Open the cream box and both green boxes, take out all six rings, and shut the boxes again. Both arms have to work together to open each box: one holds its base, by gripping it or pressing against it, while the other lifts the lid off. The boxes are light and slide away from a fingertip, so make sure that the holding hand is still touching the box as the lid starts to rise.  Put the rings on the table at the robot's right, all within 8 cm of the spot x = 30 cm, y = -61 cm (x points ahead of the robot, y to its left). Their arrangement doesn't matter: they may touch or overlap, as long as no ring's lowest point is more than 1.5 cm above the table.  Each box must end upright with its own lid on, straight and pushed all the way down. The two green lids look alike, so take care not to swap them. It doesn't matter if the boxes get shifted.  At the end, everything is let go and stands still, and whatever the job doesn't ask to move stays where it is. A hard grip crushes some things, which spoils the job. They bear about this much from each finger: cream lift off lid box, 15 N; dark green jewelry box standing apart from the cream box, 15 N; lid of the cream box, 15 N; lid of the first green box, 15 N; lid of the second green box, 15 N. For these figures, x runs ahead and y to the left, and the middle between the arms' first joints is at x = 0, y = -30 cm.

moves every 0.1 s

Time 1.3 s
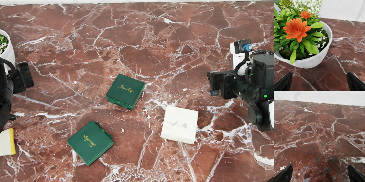C557 R560666376482551584598501520095 L407661376471543585595503530095

R492500501497496500495 L511494499498503500500
R485501502493492500495 L521488497497505500500
R467500504485482501495 L545485495494511500500
R450498507480473502495 L562482496492515500500
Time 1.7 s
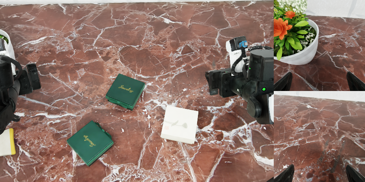C557 R556665378477556579596503526089 L417659375480547586598504521095

R438500504474466503495 L572492493489517500500
R434511495469463502495 L572503489486517501500
R434519486464462502495 L570506486484516501500
R435520481463461502495 L569502487484515502500
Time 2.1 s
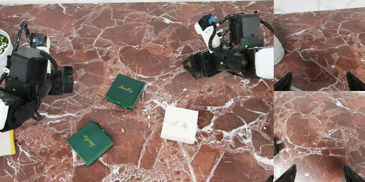C557 R537664385454571553583513554082 L444657372501557582600504496095

R433515480462463507495 L570498488484515502500
R431511478462465511495 L570498487484515502500
R430508475460466514495 L569500486484516502500
R430505474460467516495 L570501485483517502500
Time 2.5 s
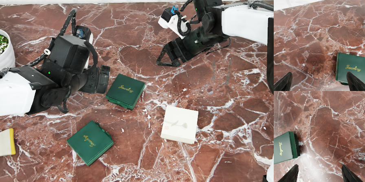C557 R516667388438578511560537571075 L470655369516567572597504475095

R439501472462471515495 L562502486484516502500
R448498469464475514495 L555502487486514502500
R464494467469481511495 L538503488489510502500
R476492468474486509495 L526503490491507502500
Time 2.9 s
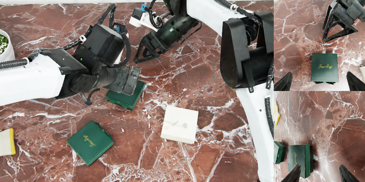C557 R499670389432570479538559572068 L487654366526575561591501460095

R489491468479492506495 L512503493494503501500
R495491473484495505495 L505501497496501501500
R497492478488497504495 L502501499
R496493484491498504495 L502499500
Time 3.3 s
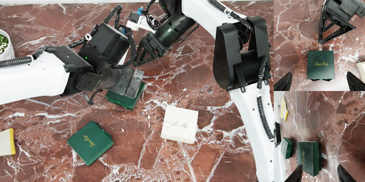C557 R499669385432566469534566567060 L489655365526578557591500458095

R495494487492499504495 L503498501
R495495489493499504495 L503498502
R496496491494499503495 L503498502
R497498493496499502495 L502499501
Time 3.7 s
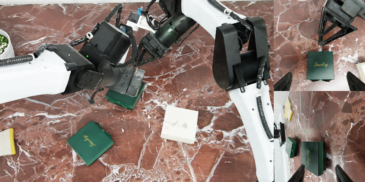C557 R498667383430563466531570565053 L489655365526578557591500458095

R498500495497499501495
R499501497498500500495
R500501499499500500495
R501501501500500500495
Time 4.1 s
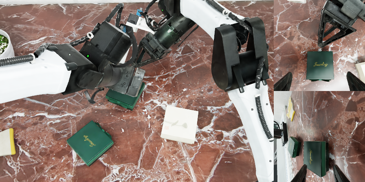C557 R497667381430561464530571563046 L489655365526578557591500458095

R501501501500500500495
R501501501501500500495
R501500501501500500495
R501500501501500500495
